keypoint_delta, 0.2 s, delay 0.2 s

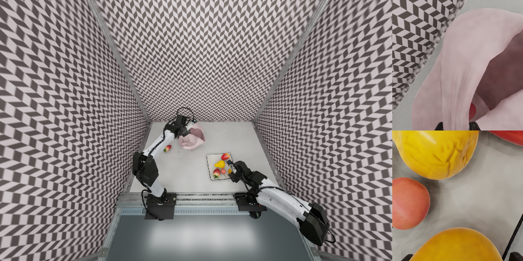R 272 848 277, -18 87 46, 79 -15 59, 69. L -80 660 557, 17 69 70, 57 51 -64, 17. Camera 900, 0 78 63, 100 0 0

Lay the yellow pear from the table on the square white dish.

R498499505484494503502492514 L499496496520512486481477525
